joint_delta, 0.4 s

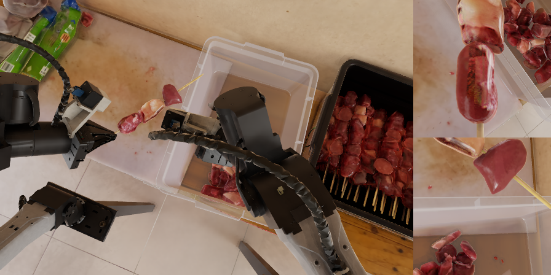R joints 48 97 92 -43 -6 -46, 293 49 246, 36 57 -74, 91 -2 42, 62. L joints 0 49 55 -65 30 17, 199 225 220, 45 -50 -74, -49 -83 27, 3. Camera 148 -7 742, 23 9 -97, 38 -93 0

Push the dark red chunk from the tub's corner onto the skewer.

R479624586403572832501 L465427468553334264497
